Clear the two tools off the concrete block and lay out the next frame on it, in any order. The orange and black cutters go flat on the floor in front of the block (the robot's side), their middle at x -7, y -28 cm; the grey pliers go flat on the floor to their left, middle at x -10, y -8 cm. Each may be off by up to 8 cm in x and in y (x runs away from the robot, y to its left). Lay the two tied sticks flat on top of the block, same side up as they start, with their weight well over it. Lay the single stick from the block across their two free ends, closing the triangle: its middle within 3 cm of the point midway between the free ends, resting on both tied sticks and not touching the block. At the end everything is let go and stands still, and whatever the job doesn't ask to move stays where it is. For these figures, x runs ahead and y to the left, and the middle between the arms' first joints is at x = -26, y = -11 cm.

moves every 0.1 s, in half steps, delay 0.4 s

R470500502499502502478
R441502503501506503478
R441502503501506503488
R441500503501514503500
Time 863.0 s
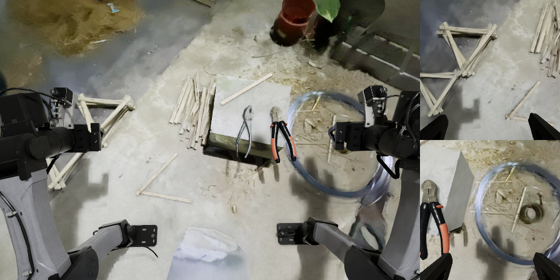C572 R595651305497588547600502503092 L418652305498589546600502500092

R443494504503520502500
R430494506503522502500
R428494509504524505500
R430494513504528505500
R430492517505528503500
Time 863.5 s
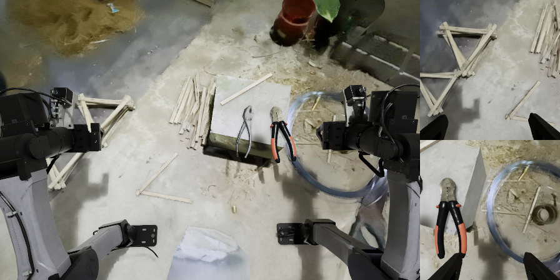C572 R582652305494589545600504506070 L418652305498589546600502500092

R429484519507528504500
R429482519508528505500
R431484516508528505500
R430486513507526504500
R430488513505526503500
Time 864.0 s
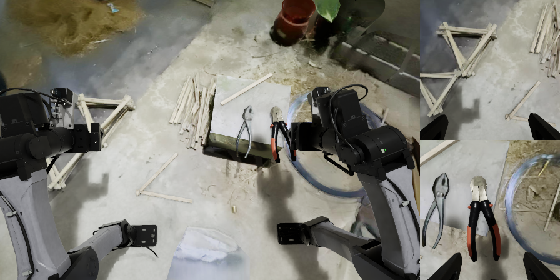C572 R562654305494590543600506501070 L418652305498589546600502500092

R431488511505526503500
R437504510499526497500
R449516510496524495500
R459522512495522492500
R476518508495520492500
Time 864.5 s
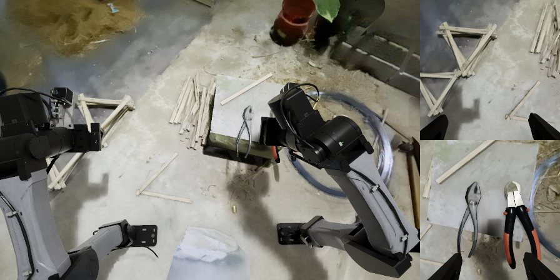C572 R544653308493589545599510495070 L418652305498589546600502500092

R493516507495514490500
R507516507494512487500
R516520505492508486500
R516520505492508486500
R517516503494506487500
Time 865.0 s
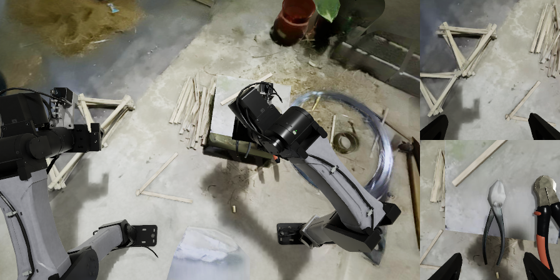C572 R531658310497590542599510486070 L418652305498589546600502500092

R515514502496506488500
R517512503496504488500
R516514505494504487500
R516514505494504487500
R517510503496504488500
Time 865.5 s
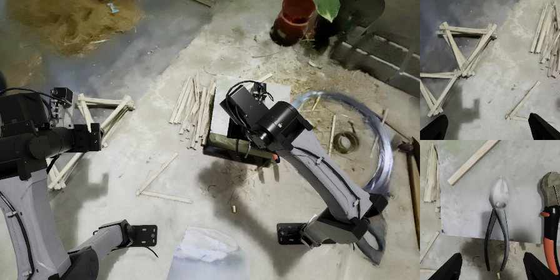C572 R529662312501592539599506484070 L418652305498589546600502500092

R521502501496504491500
R522496499498504492500
R522496499498504492500
R520496498498504492500
R520496498498504492500
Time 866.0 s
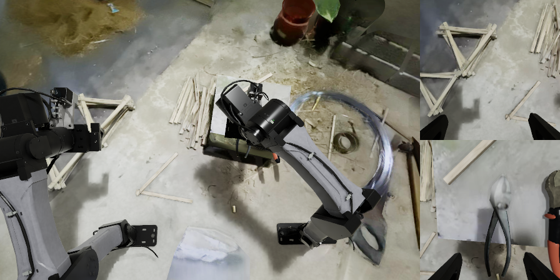C572 R528665313503593536599503484070 L418652305498589546600502500092

R520496498498504492500
R520496498498504492500
R520496498498504492500
R517498499500504493500
R516500501500504493500
R516500501500504493500
R516500501500504493500
R516500501500504493500
R516500501500504493500
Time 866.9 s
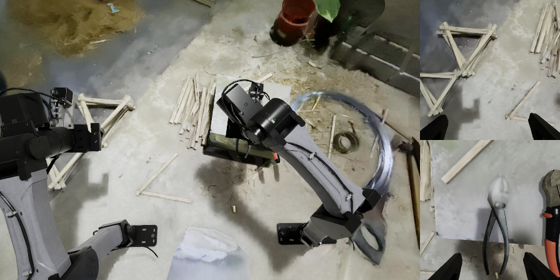C572 R529664312503593536599503484070 L418652305498589546600502500092

R516500501500504493500
R513500501502504494500
R508500503
R503500502
R502500501
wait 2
R503520507
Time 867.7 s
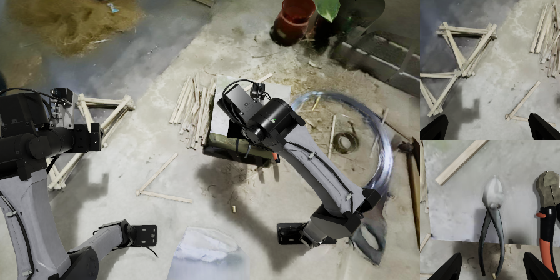C572 R531664312506593536599500483070 L418652305498589546600502500092

R503540514500504500500
R506560520
R502560527502504504500
R498548529507502507500
R494536529510500511500
R490524524510498511500
R490514520510496511500
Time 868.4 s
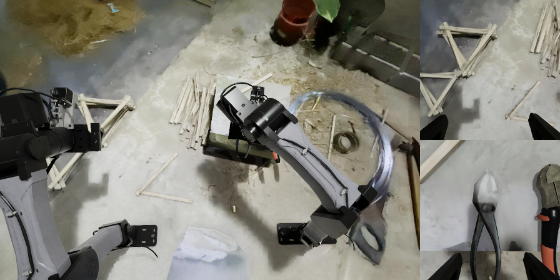C572 R533672313512594532598495480070 L418652305498589546600502500092

R490512515508496510500
R490520515509496508500
R490526515507496507500
R491532518506496506500
R491526518502496504460
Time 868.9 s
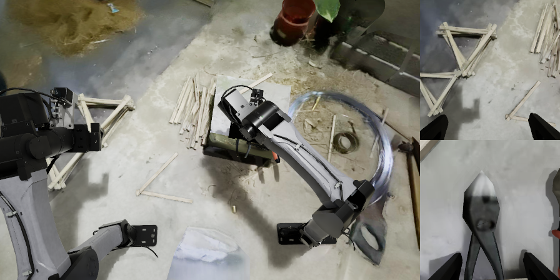C572 R534680316512594532597495478070 L418652305498589546600502500092

R491520518502496504460
R497518512500496500460
R503518507497496498460
R503492507497496498460
R503466507497496498460
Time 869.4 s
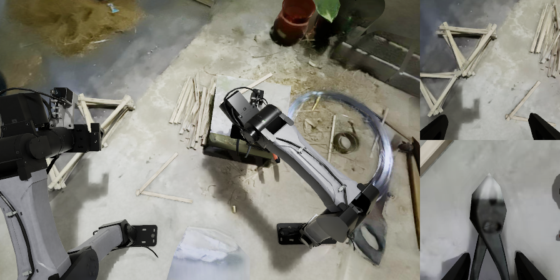C572 R532680317507593536598501478044 L418652305498589546600502500092

R500436504502496501490
R496412495507494504490
R488394474512494507490
R480390457514494509490
R478432453507496504490
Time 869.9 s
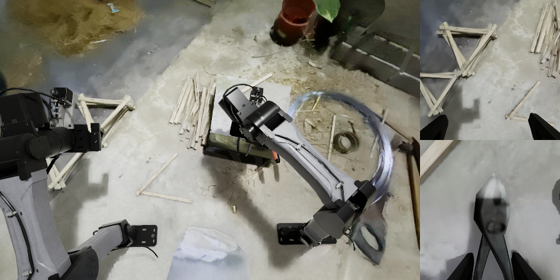C572 R532677319508593536597500477044 L418652305498589546600502500092

R479472454
R490502463498500496490
R494508472
R492508479499500497490
R492508479
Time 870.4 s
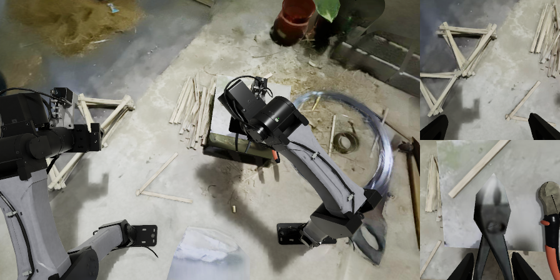C572 R528661314503591541598506480044 L418652305498589546600502500092

R491504480500500500490
R489506479
R490502482
R494502487
R498500492
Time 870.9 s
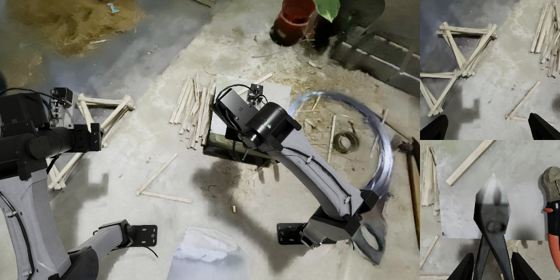C572 R527663311505592539598504479044 L418652305498589546600502500092

R499498494
R499496494
R499494494
R499496494
R499496494
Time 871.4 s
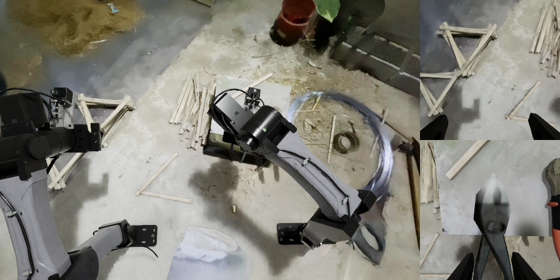C572 R526664309505592538598503479044 L418652305498589546600502500092

R499494494
R499494494
R499494494
R499494494
R499494494
R499494494
R480496471502498504490
R463496446503498507490
R466492448505498508490
R467492444507500511490
R470492443508504514490
R461492438510506518490
R451502436511504524490
R448514439510506525490
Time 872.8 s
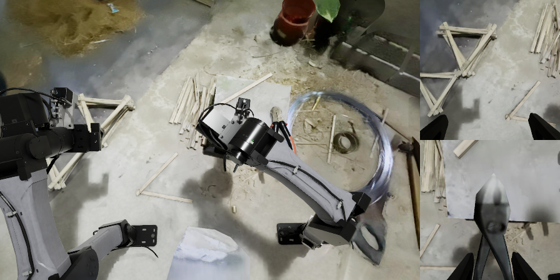C572 R519667301505593537598502482044 L418652305498589546600502500092

R451522446512508526490
R461506471511508524490
R464516478509506520490
R466526479508506514490
R466546472505504508490
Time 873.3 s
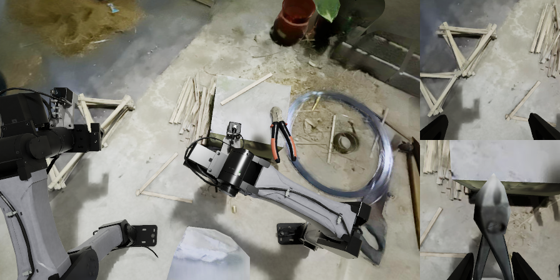C572 R513673287502592538598506482044 L418652305498589546600502500092

R470530476504502509490
R472542485503504507490
R476560492502504501490
R479580489499504494490
R479564492
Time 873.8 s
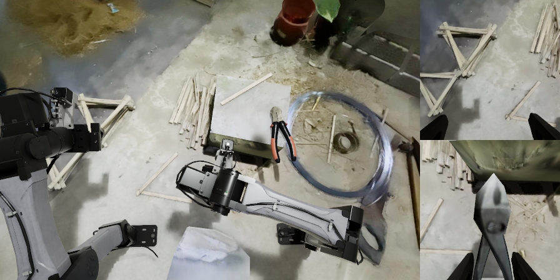C572 R508681280500592540598508481044 L418652305498589546600502500092

R480568494499500497490
R483572497498500499490
R486588496498500496490
R485598498497500493490
R485600498496500495490
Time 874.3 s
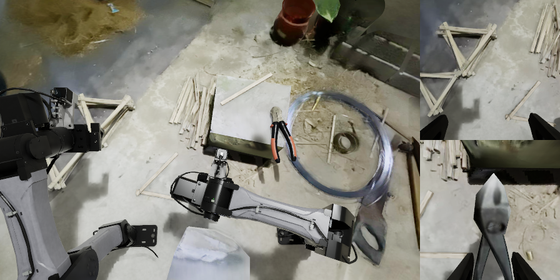C572 R506692277503592539598505479044 L418652305498589546600502500092

R487572499
R487560499497500501490
R487554499
R489564498
R495570497
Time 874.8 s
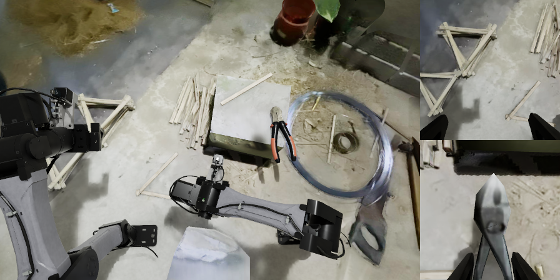C572 R506710277509593537598499479044 L418652305498589546600502500092

R495562497
R491548499
R491538499
R494536498
R498536496
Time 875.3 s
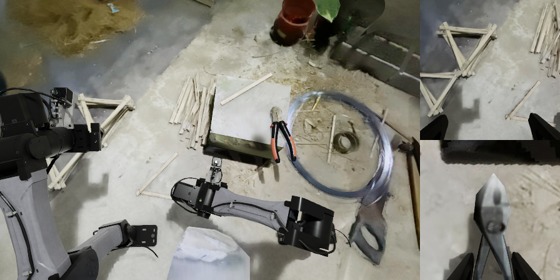C572 R505720277510593537598498479044 L418652305498589546600502500092

R500536496
R500526496
R503522495
R503514495
R503506495
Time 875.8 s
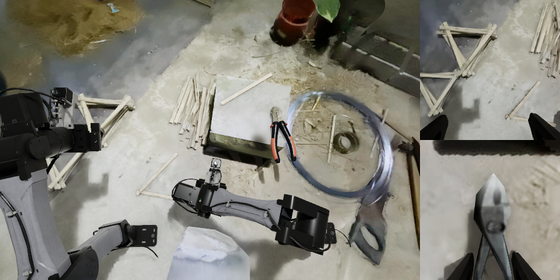C572 R504723277508592537598500479044 L418652305498589546600502500092

R500506496497498498526
R500506496497498498526
R500506496497498498524
R500506496
R500506496
R500506496
R500466496
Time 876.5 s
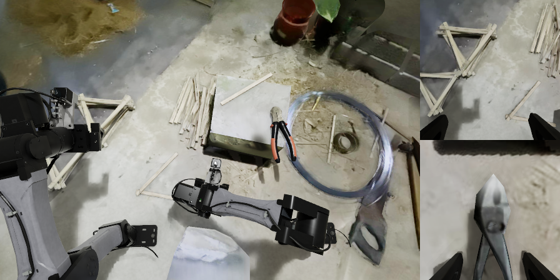C572 R504723277508592537598500479069 L418652305498589546600502500092

R502426497
R514386504
R529360506
R558348513497492498517
R579352521498488496517
R595364529498486492509
R598374528496484491500
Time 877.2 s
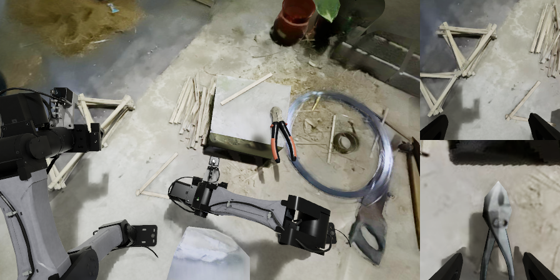C572 R503715278508592537598500479069 L418652305498589546600502500092

R597378530496480491500
R600382530498478492500
R602386529497476493500
R603390527497474493500
R607396529497470493500
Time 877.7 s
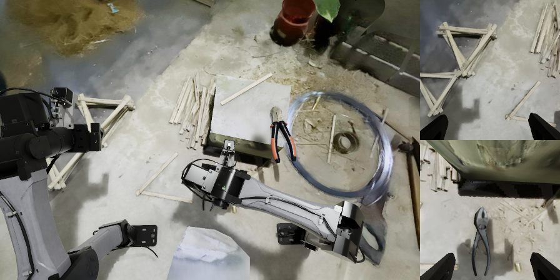C572 R514689285506592539598502482086 L418652305498589546600502500092

R607402529497466493500
R598420524496466495500
R585432518498466496500
R574444514497464498500
R545460504497470501500
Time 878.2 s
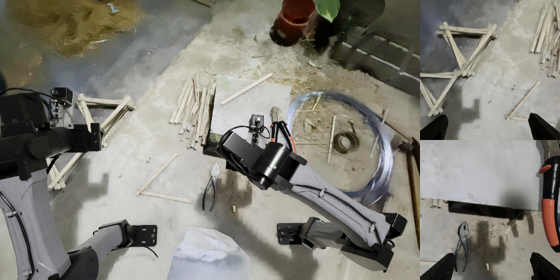C572 R536667296505591541600498491086 L418652305498589546600502500092

R543468511499470502500
R543478515501470503500
R547478523501472506500
R536478518503474507500
R510492514503476507500
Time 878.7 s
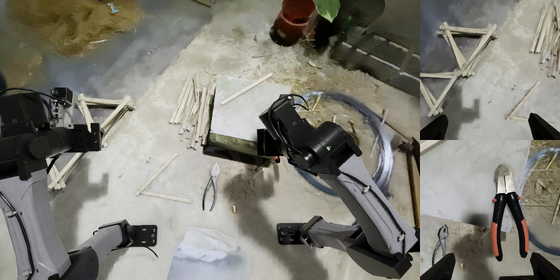C572 R551659302505592540600494503086 L418652305498589546600502500092

R495502511504480509500
R490508512504486509500
R491510514504490509500
R490506515505492510500
R489506517505494510500
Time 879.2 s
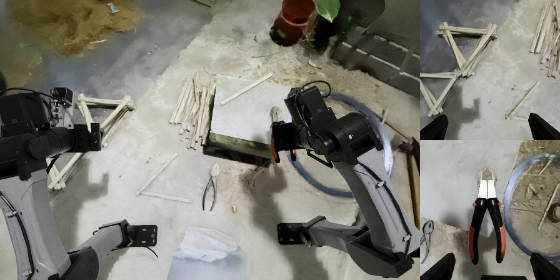C572 R560659306503593536599492513086 L418652305498589546600502500092

R489508517505494510500
R489510517506494509500
R490510515505496508500
R489504514506496509500
R490498512506496509500
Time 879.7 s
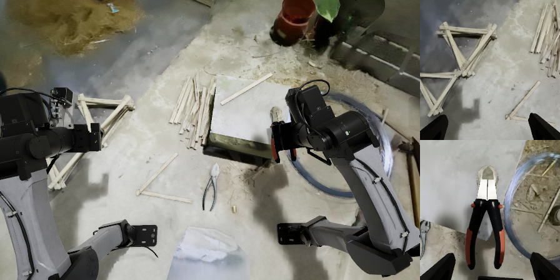C572 R560662307503594534599492515086 L418652305498589546600502500092

R491498511506496509500
R489496510505496510500
R489496510505496510500
R489496510505496510500
R489496510506496509500
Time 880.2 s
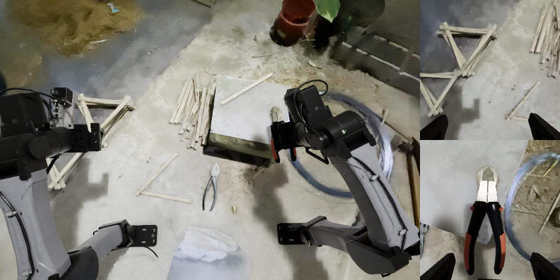C572 R560664308503594534598491515086 L418652305498589546600502500092

R490496508506496509500
R491496506505496508500
R492494505505496508500
R492494505505498508500
R493494503506498506500
R493494503506498506500
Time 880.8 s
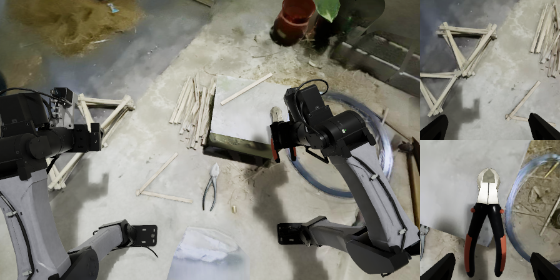C572 R560664309502594534598492516086 L418652305498589546600502500092

R493494503504498505500
R493492503506498506500
R493492503506498506500
R493492503506498506500
R493492503506498506500
R492510509505500508500
R490528515505504508500
R492544521505508508500
R490548527507510507500
R491542530509510508500
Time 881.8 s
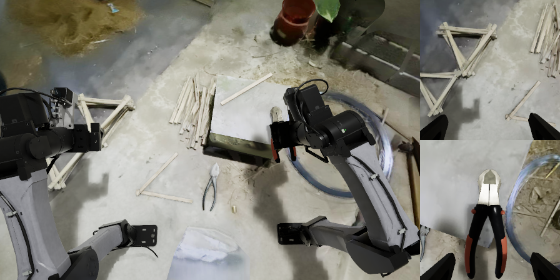C572 R560665309501594535599493516086 L418652305498589546600502500092

R492534531511508509500
R494522529511508509500
R496518526509506508500
R494512520507504507500
R497512517506504506500
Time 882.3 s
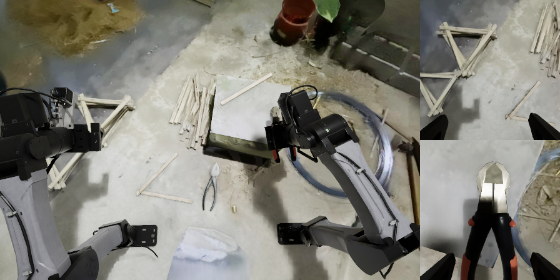C572 R559676311501594534599494514086 L418652305498589546600502500092

R495508511504504505460
R496504510504504505460
R497502508503504502460
R501502506502504501460
R501502506502504501460
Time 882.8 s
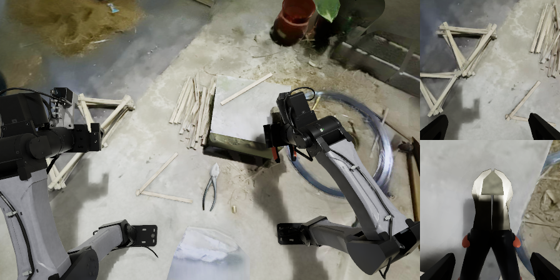C572 R559680314500593536599495513068 L418652305498589546600502500092

R501502506502504501460
R501478506
R504454505501504498490
R503426499
R502402497
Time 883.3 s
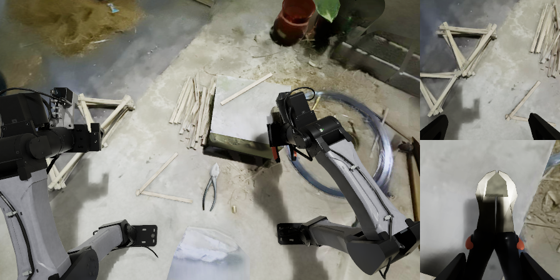C572 R558680314499593536599496513062 L418652305498589546600502500092

R501396472
R499402450495504497490
R500446441492504495490
R501482446491504492490
R507510455493506493490
R511508464497506493490
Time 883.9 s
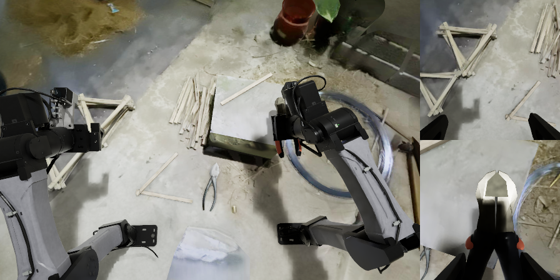C572 R558665315498592539599497512062 L418652305498589546600502500092

R509500470502506497490
R509490475507506497490
R508490476507506497490
R506490480507506497490
R507490485507504497490
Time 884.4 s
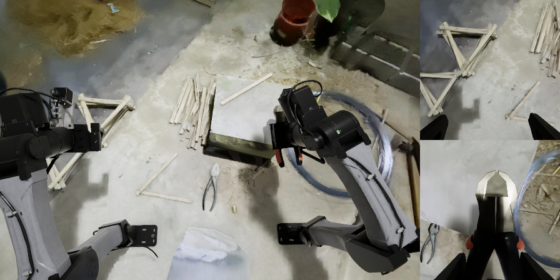C572 R556664307499594533599496513062 L418652305498589546600502500092

R506488490508504498490
R509484494508504498490
R507482497510504499490
R506482499510504499490
R506482499510504499490
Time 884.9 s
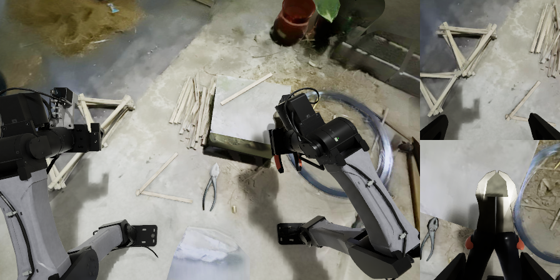C572 R556665304500595533599496512062 L418652305498589546600502500092

R506482499509504501490
R506482499507504500490
R506482499507504500490
R507482500509504501490
R507480500510502499490
R506482499508502498490
R506482499507502500490
R507482500507504500490
R499482478507486500490
R494482456509470501490
R491488440509454501490
R484488436508446503490
R477498443507442504490
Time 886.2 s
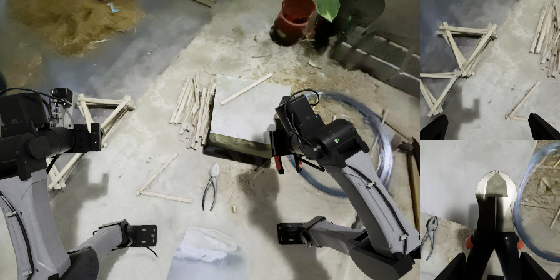C572 R556665303500595533599495512062 L418652305498589546600502500092

R474508448505440503490
R473518452505438503490
R473522457506438506490
R472532459507440507490
R471542460509442508490
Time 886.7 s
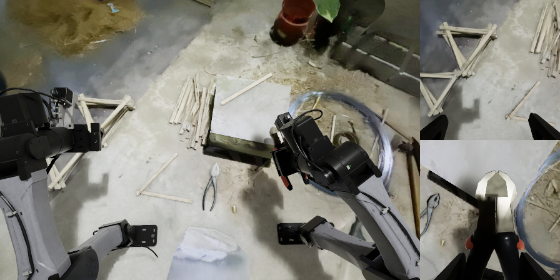C572 R555667290492594532592495539062 L418652305498589546600502500092

R469554466508456510490
R470560476508472510490
R470562484510484511490
R471540494510490511490
R473540502511494512490
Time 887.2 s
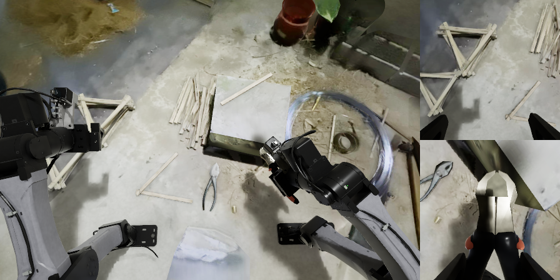C572 R554678280484595526575495566062 L418652305498589546600502500092

R475546510511498512490
R477564507511500512490
R480546506510500511490
R478542512511500512490
R476544520513502513490
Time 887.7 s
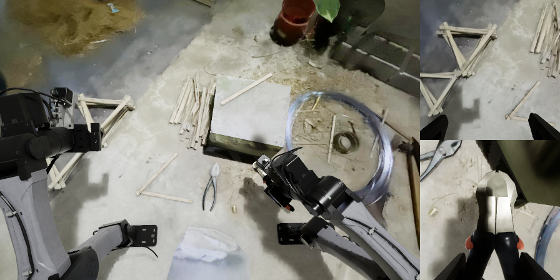C572 R553693276482595524569495572062 L418652305498589546600502500092

R477552518511502512490
R480552516510502511490
R477546521511502512490
R476546523510502511490
R477546521508502510490
